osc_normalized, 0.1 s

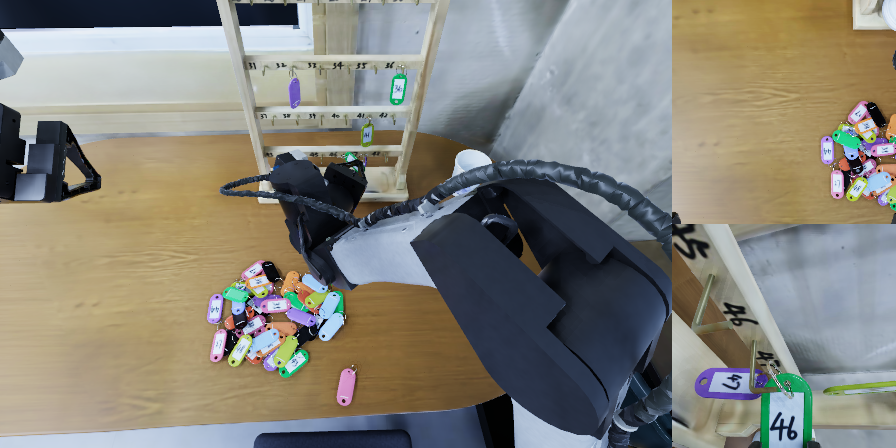R 461 -43 118, 90 -39 -21, 10 -29 95, 20. L 269 273 310, 46 0 -89, 0 -100 0, 93. Camera 55 3 548, 56 -2 -83, -2 -100 1

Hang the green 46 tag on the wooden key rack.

[-0.001, -0.001, -0.018, -0.001, 0.002, 0.003, 0.66, 0.000, 0.000, 0.000, 0.000, 0.000, 0.000, -1.00]
